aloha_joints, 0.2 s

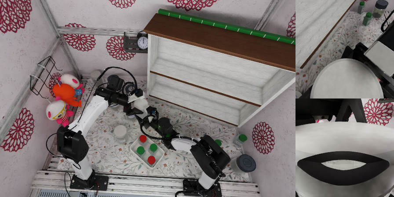R joints 42 102 45 53 -5 1, 357 42 192, 68 73 -6, 73 -68 0, 79. L joints -18 104 97 -52 49 52, 359 46 248, 7 -82 -57, -100 -8 0, 80. Camera -91 -3 982, 57 2 -82, 5 -100 1
[-0.323, 1.821, 1.686, -0.906, 0.848, 0.906, 0.85, 0.738, 1.778, 0.782, 0.921, -0.082, 0.014, 0.85]

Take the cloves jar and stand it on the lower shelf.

[-0.322, 1.821, 1.686, -0.906, 0.848, 0.906, 0.71, 0.739, 1.776, 0.783, 0.916, -0.081, 0.014, 0.71]
